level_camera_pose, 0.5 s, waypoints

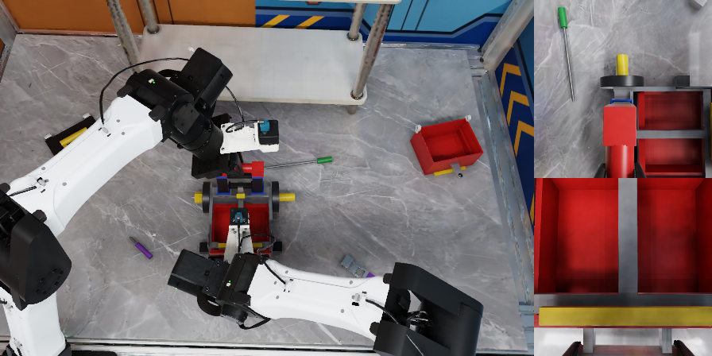R -30 843 226, -1 88 47, 100 0 2, 60. L -35 731 373, 47 88 -1, 0 -1 -100, 16. Camera 890, 2 90 43, 100 -2 0
R493711307499588547600500502060 L491683343547588499500499400016

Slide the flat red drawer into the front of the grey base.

R492711309501587549600499500049 L489689340540591493500492400001
